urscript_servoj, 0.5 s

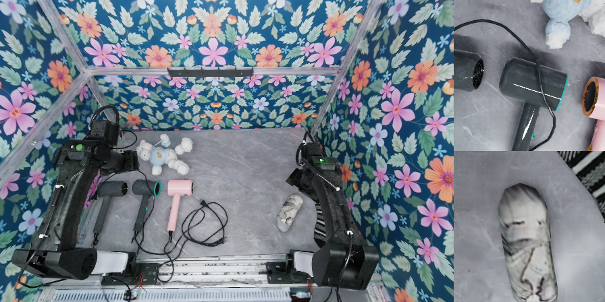R joints -6 74 73 -76 8 38, 249 -354 187, 19 -19 -96, -70 -71 0, 89. L joints -3 79 97 -80 -6 -13, 300 309 284, 44 9 -89, 20 -98 -1, 76. Camera -109 -48 883, 62 -1 -78, -1 -100 1
servoj([-0.1093, 1.2860, 1.2773, -1.3179, 0.1462, 0.6709]) # right
rq_move(18) # right
servoj([-0.0593, 1.3848, 1.6862, -1.3974, -0.1051, -0.2289]) # left
rq_move(54) # left

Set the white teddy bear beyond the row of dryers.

rq_move(16) # right
servoj([-0.0563, 1.3596, 1.7087, -1.4003, -0.0805, -0.1690]) # left
